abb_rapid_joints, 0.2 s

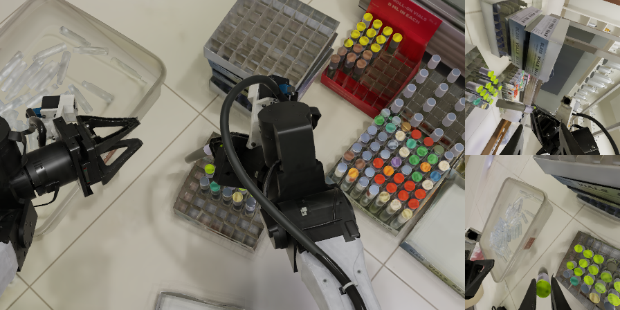R joints 27 82 62 -25 -20 31, 330 21 203, 44 62 -65, 24 -78 -58, 13. L joints 14 65 29 13 61 -88, 313 143 215, 66 -73 -18, 34 7 94, 35. Camera 52 -58 970, 33 7 -94, 22 -98 0
T_ROB_R: MoveAbsJ [26.7,82.3,62.4,-24.6,-20.2,31.2], vmax, fine, tool0;
T_ROB_R: g_MoveTo 12.6;
T_ROB_L: MoveAbsJ [14.4,64.6,28.9,13.4,60.6,-87.8], vmax, fine, tool0;
T_ROB_L: g_MoveTo 34.8;

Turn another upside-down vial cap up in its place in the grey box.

T_ROB_R: MoveAbsJ [29.8,85.1,64.7,-26.4,-11.3,20.4], vmax, fine, tool0;
T_ROB_R: g_MoveTo 0.0;
T_ROB_L: MoveAbsJ [14.4,64.7,28.6,13.0,60.6,-87.9], vmax, fine, tool0;
T_ROB_L: g_MoveTo 35.8;
